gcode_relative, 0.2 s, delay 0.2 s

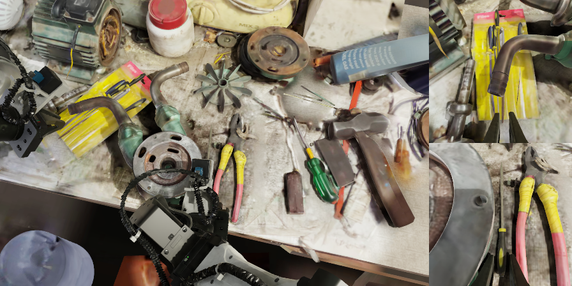R 273 25 14, 70 7 -71, 12 -99 2, 18. L 339 313 61, 49 -40 -78, -62 -78 1, 11. Camera 72 -44 806, 37 9 -93, 23 -97 0

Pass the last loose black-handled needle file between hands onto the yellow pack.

T1 G91 G1 X2.9 Y0.6 Z7.5 A-0.1 B-1.1 C-0.4 S17.1
T2 G91 G1 X0.0 Y0.0 Z0.0 A0.0 B0.0 C0.0 S9.7
